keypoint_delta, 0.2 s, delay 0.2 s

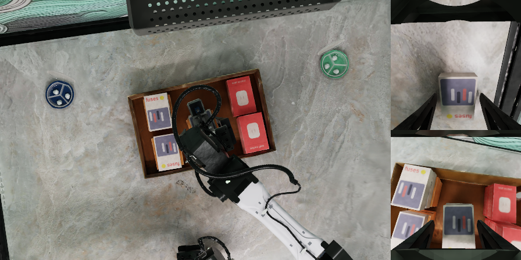R 16 1173 56, -19 83 52, 93 -1 36, 77. L 9 1254 -290, 19 98 1, 14 -2 -99, 77. Camera 1273, 0 100 4, 100 0 0

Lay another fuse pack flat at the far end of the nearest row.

R499498501503498502494499499 L499481498502500498501499506
